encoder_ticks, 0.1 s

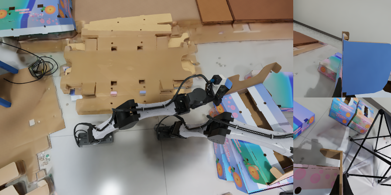R joints -119 114 136 -59 -22 -44, -193 -711 387, -3 -84 -54, -88 -23 41, 3. L joints -81 133 116 25 -8 -19, 131 -449 339, 29 -95 14, -91 -23 33, 3. Camera -151 -29 1017, 36 -6 -93, -8 -100 3
695,3341,3601,1376,1798,1544,3,1128,3561,3363,2330,1959,1836,3

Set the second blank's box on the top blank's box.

692,3342,3583,1382,1794,1555,0,1129,3564,3345,2353,1961,1837,0
